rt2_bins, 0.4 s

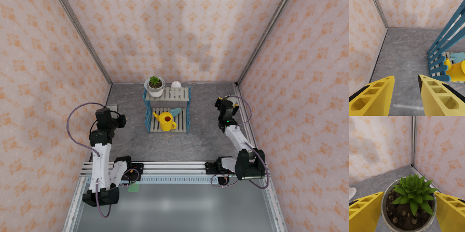R 382 -355 215, 86 -40 -32, -44 -90 -5, 86. L 248 330 256, 76 7 -65, 10 -100 0, 44. Camera -160 -4 985, 50 0 -87, 0 -100 -1

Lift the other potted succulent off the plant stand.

0 118 110 99 127 125 100 50 128 128 128 128 128 128 136
